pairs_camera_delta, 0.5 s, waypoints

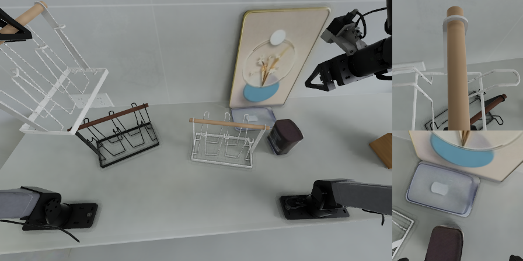R 346 -144 429, -13 1 99, 93 -34 13, 78. L -352 -194 311, 18 -21 96, 98 -2 -19, 14. Camera 568, 0 -59 -81

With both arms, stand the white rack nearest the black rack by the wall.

R: position x=+71 y=-8 z=+11 rotation rx=-9.4 ry=+6.8 rz=+17.5 grip=+14 | L: position x=-126 y=-24 z=+47 rotation rx=-4.6 ry=-22.1 rz=-27.0 grip=-14
